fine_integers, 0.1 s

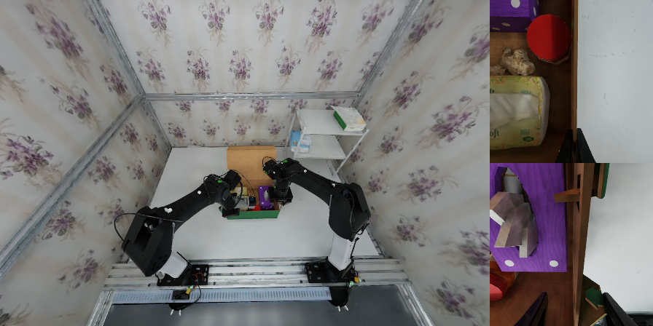R 272 -110 87, -15 -1 -99, 1 -100 1, 54. L 230 88 88, -3 -32 -95, -100 -1 4, 3. Camera -56 59 788, 64 -1 -77, -2 -100 1
27212,-11039,8650,31226,94,-2305,5376,22978,8751,8768,20478,-20093,2956,328

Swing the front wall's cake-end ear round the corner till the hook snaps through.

26891,-11087,8718,31363,31,-2141,5440,22977,8748,8768,20485,-20095,2958,0
